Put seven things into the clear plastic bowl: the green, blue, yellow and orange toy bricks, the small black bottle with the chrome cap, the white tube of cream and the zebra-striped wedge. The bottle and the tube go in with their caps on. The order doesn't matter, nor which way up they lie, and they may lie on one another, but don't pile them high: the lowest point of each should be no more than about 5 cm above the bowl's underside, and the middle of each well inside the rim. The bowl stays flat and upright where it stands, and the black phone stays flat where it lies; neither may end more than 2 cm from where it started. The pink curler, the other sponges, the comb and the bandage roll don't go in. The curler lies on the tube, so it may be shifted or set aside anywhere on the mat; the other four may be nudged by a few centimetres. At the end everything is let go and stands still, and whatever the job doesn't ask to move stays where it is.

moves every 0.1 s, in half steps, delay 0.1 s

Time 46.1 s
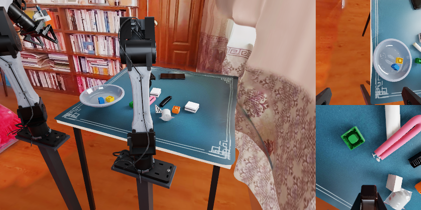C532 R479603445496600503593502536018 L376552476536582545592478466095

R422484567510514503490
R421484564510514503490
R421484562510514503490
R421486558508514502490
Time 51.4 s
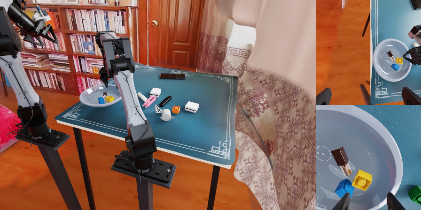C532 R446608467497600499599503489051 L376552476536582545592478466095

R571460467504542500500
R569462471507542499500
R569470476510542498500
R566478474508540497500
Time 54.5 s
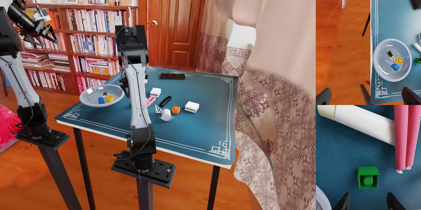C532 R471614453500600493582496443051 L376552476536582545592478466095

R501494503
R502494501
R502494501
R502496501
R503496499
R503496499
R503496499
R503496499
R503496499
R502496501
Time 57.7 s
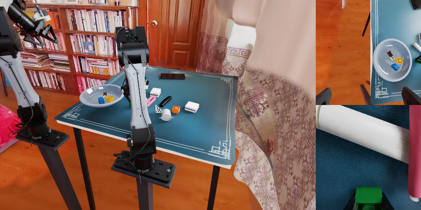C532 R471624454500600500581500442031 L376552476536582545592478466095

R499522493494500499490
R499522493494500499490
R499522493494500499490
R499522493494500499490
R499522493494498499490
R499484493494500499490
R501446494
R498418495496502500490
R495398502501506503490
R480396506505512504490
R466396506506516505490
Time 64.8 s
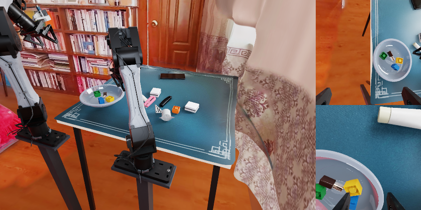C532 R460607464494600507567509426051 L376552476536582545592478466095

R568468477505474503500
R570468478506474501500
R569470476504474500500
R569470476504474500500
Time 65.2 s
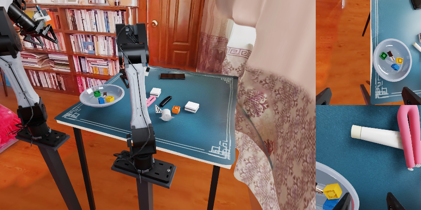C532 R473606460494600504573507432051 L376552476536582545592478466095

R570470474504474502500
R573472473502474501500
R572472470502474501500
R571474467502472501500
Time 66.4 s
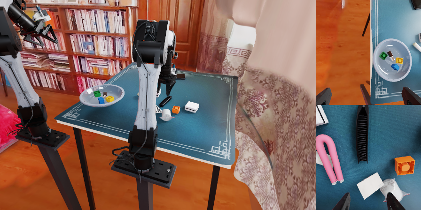C532 R513606446495600497587503452051 L376552476536582545592478466095

R546486473499478497500
R535494477499478497500
R531500482498480499500
R530506483500482500500
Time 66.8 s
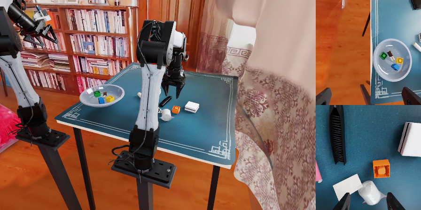C532 R519607443496600495591501458051 L376552476536582545592478466095

R529502490502486501500
R520508494503488499500
R509510500503488499500
R504514500500488500500
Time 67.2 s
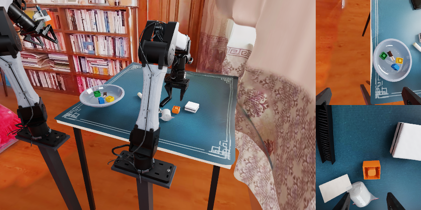C532 R523610441497600494593500462051 L376552476536582545592478466095

R505512503502490501500
R507512503502492501500
R506516501500494500500
R506516501500494500500
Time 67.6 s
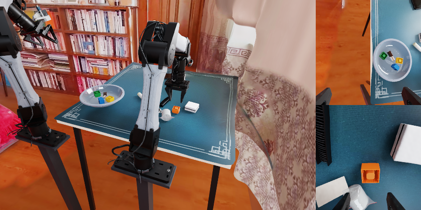C532 R523611441498600494593500464051 L376552476536582545592478466095

R505512503
R503508504
R503504504
hold
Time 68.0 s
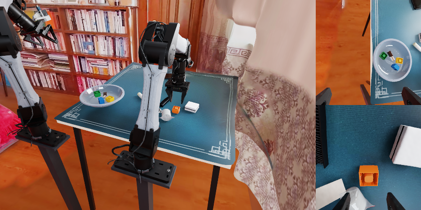C532 R524613441499600495594500465051 L376552476536582545592478466095

hold
hold
hold
hold
hold
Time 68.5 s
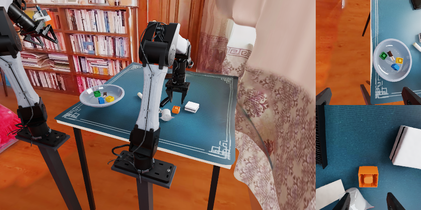C532 R524613441498600494594500466051 L376552476536582545592478466095

R499496502
R499496502
R501518507504500500500
R504536511508500497500
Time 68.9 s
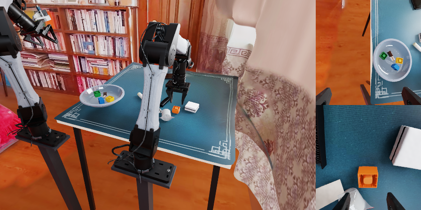C532 R524614441498600494594500467051 L376552476536582545592478466095

R504542511508500497500
R502544510508500497500
R503536512511500496500
R502534510509500495500
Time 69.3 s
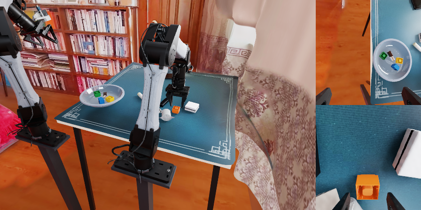C532 R524620441499600497594499467051 L376552476536582545592478466095

R503528508508500497500
R504522511508500497500
R502516510508500497500
R501516503504500497495
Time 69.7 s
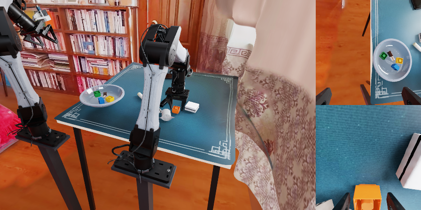C532 R525624442501600500594499467050 L376552476536582545592478466095

R499518497500502500495
R496518494500502500492
R496518494497502501492
R496514494497502501492
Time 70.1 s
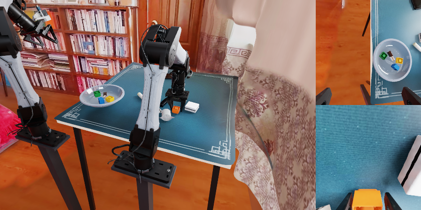C532 R524626441500600499594499467040 L376552476536582545592478466095

R498508499500502500492
R498506499500502500492
R498506499500502500492
R499506497500502500492
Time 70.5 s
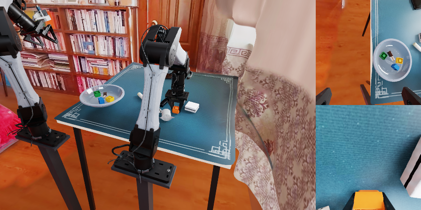C532 R524626441500600499594500467031 L376552476536582545592478466095

R499506497500502500492
R499506497500502500492
R499506497500502500492
R499506497500500500495
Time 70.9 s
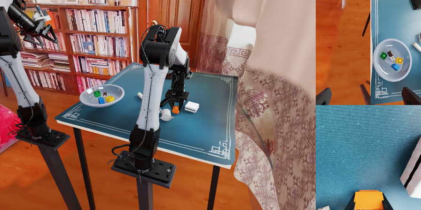C532 R524626441500600499594500467029 L376552476536582545592478466095

R499506497500500500506
R499506497
R499506497
R499470497
R497434496
R496406498500504500500
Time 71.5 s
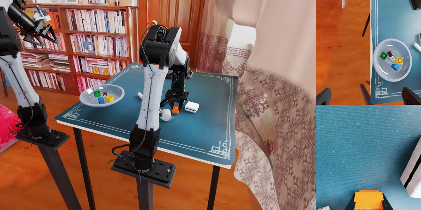C532 R524625440499600498594500467029 L376552476536582545592478466095

R496382505503508499500
R481378511505512498500
R463386509504514500500
R438408513502516501500
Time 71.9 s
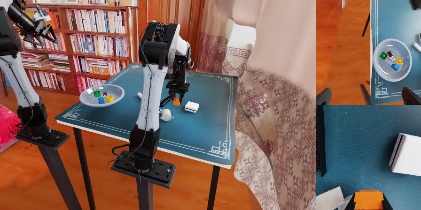C532 R523610443500600500593500462029 L376552476536582545592478466095

R418426518501516503500
R410442526504518502500
R411454528504522502500
R412462531505524503500
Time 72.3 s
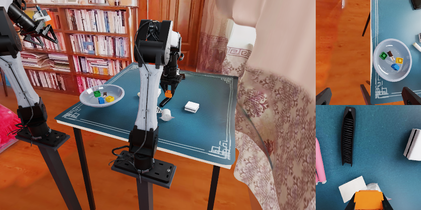C532 R512606447500600499591500459029 L376552476536582545592478466095

R412468536506524501500
R411476537505524503500
R411484537503524504500
R413488538503524504500
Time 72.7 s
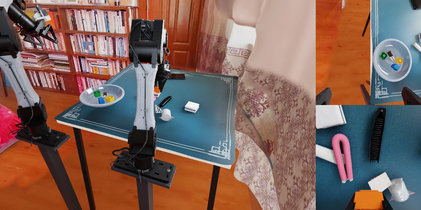C532 R497603454500600502587501451029 L376552476536582545592478466095

R413488538503524504500
R413486538503524504500
R411486537503524504500
R412486536503522504500
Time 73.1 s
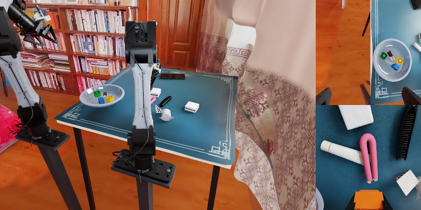C532 R484603461499600503582503443029 L376552476536582545592478466095

R411488533503522504500
R411486533501522503500
R411486533501522503500
R412488531501522503500
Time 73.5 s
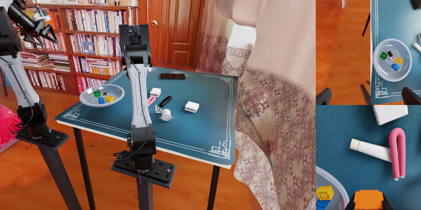C532 R472603467498600505578505438029 L376552476536582545592478466095

R414488527501522503500
R415488526499522502500
R415490526499522502500
R415494524501522503500
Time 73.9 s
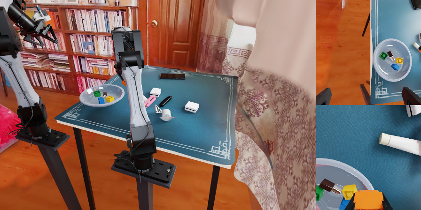C532 R458603474497600508573508432029 L376552476536582545592478466095

R416498518503522504500
R419508517506522505500
R420516519510520507500
R442512514508516506500
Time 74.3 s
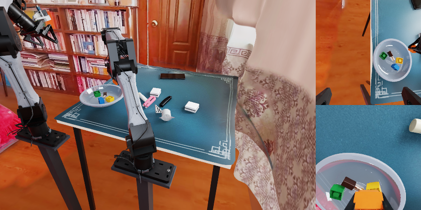C532 R444606477495599510566511426029 L376552476536582545592478466095

R451530523508516506500
R456544528506516505500
R465536523505512503500
R470546512500508500500
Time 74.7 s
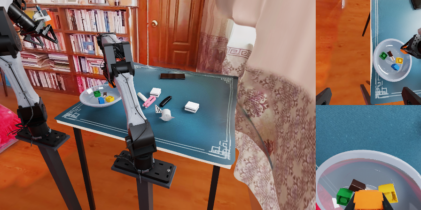C532 R440614480495599511561512422029 L376552476536582545592478466095

R477540507500506500500
R483536507500506500500
R487526505
R489530499
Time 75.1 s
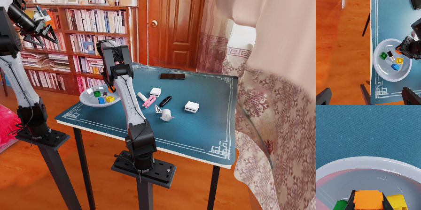C532 R439620481495599510559511420029 L376552476536582545592478466095

R491530496
R492526494
R490510502504502500500
R489502504
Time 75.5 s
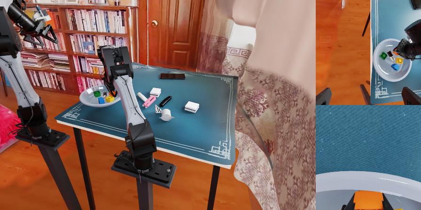C532 R440625479496600507559508420029 L376552476536582545592478466095

R493508501503502499500
R496512500
R499518497499502497500
R499518497
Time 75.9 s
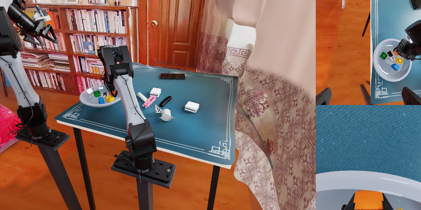C532 R440625479496600508559509420029 L376552476536582545592478466095

R499518497
R497518496
R497518496
R499518497
R499518497
R499518497
R497518496
R497518496
R497510496499502497514
R499500497499502497512
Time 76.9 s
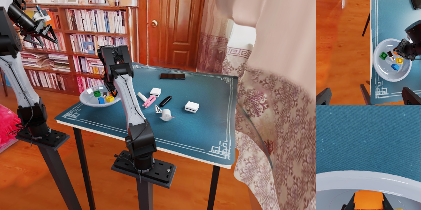C532 R440625480495600509559510420033 L376552476536582545592478466095

R500474496499502497508
R504448491497502496500
R503426495502496496500
R503416495507488499500
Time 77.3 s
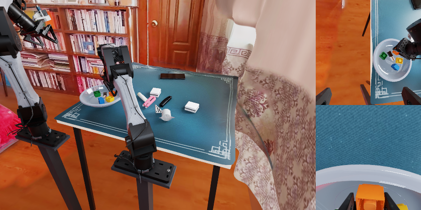C532 R439618481494599511559513421041 L376552476536582545592478466095

R511428485505472494500
R518432482506460492500
R527420486508450493505
R539408492512446493505
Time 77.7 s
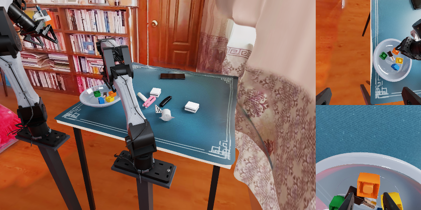C532 R440616479495599509571510430043 L376552476536582545592478466095

R552410494511446492500
R557418492508444493500
R559434488504442491500
R558442486503440490500
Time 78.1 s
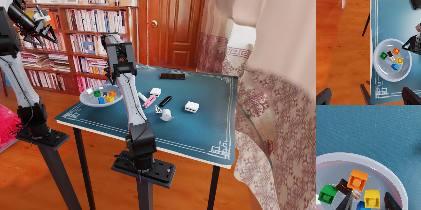C532 R450609479496600507588507452045 L376552476536582545592478466095

R556446485502440492500
R556448485502440492500
R557452483501440494500
R558456481501440494500
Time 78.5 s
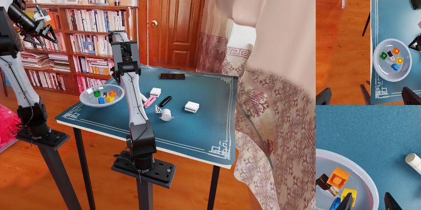C532 R458608478497600504596504474045 L376552476536582545592478466095

R556460480501440494500
R554460484503440495500
R553462486502438496500
R554464488504438497500
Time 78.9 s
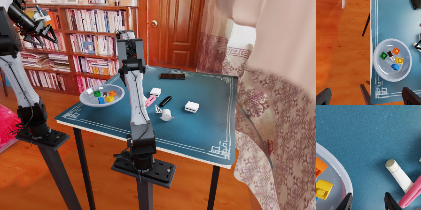C532 R467609476498600500600502500045 L376552476536582545592478466095

R554470488502438496500
R553474487502440496500
R532470493505454498500
R525476494505458498500
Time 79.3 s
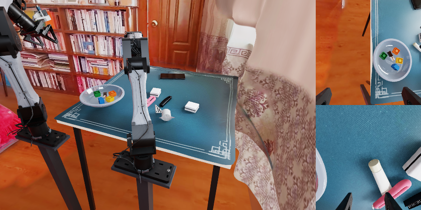C532 R477611474500600495596502528045 L376552476536582545592478466095

R521478499509460500500
R520478501509462500500
R516472503511472501500
R510472507511476501500
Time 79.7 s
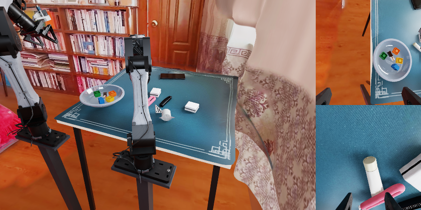C532 R479614473500600493591503541045 L376552476536582545592478466095

R504474506511478501500
R502476505511478501500
R503476504509478500500
R505476504511480501500
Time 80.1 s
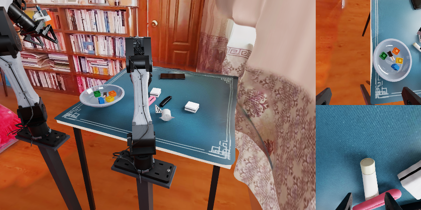C532 R480616473500600493587503550045 L376552476536582545592478466095

R504476506511480501500
R502472505509486500500
R501464507511490501500
R499462506511494501500
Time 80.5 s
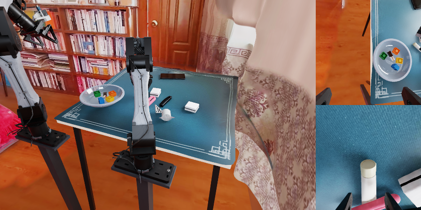C532 R481618473501600493583503556045 L376552476536582545592478466095

R499462506509496500500
R500462504509498500500
R500460504509498500500
R500460504509500500500
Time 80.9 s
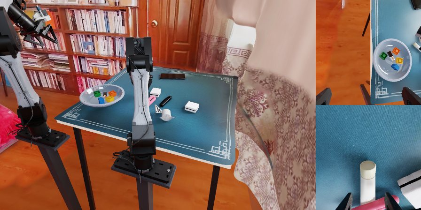C532 R481618473501600494582503557045 L376552476536582545592478466095

R500460504509500500500
R500460504509500500500
R498460504509500500500
R498460504509500500500
R498464504509500500500
R499470502506500501500
R499474502
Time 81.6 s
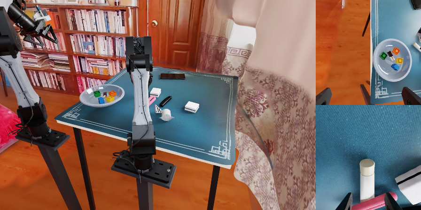C532 R481616473501600496582502557045 L376552476536582545592478466095

R499474502
R499474502
R499474502
R499474502
R499474502
R499474502
R499476502
R499478502
R499484502
R498492499
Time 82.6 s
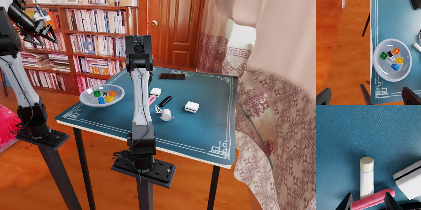C532 R481614474501600497582501557045 L376552476536582545592478466095

R498496499
hold
R496520500
R496540500
R494550499
R495554502
